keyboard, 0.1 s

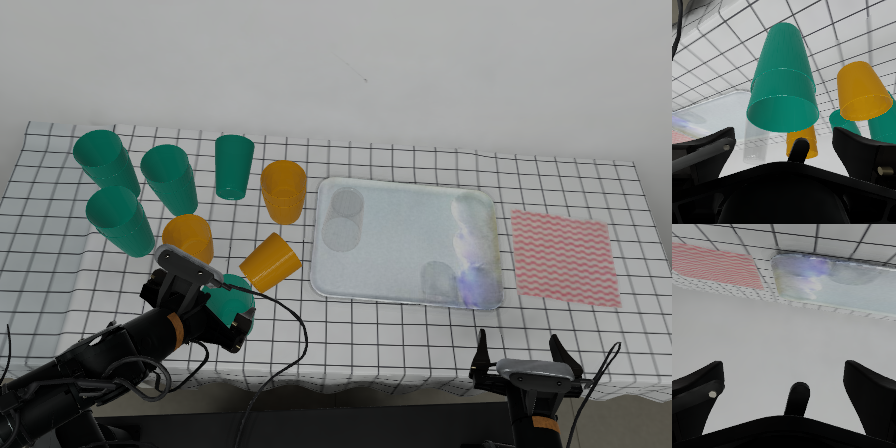R 334 688 157, 15 34 93, -98 17 10, 100. L -123 654 206, 32 76 56, -88 1 48, 100. Camera 838, 7 89 45, 100 -8 0

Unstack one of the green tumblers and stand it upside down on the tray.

L> d1 f9 w1
